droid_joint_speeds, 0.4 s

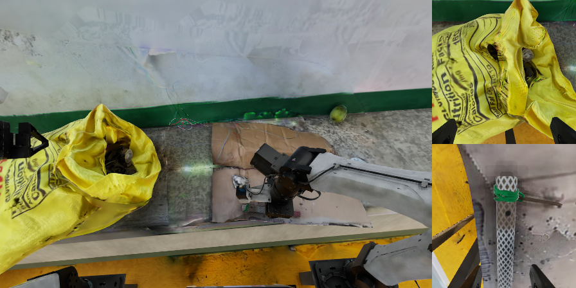R joints 43 93 56 -54 -6 -37, 184 -167 51, -7 8 -99, 98 -18 -9, 48. L joints 13 77 99 -84 7 10, 273 401 317, 48 -1 -88, 0 -100 1, 95. Camera 4 -2 692, 54 -2 -84, -6 -100 -2

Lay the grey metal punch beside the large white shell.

[0.01, 0.02, -0.05, 0.08, 0.01, 0.00, 0.55, 0.00, 0.00, 0.00, 0.00, 0.00, 0.00, 0.00]
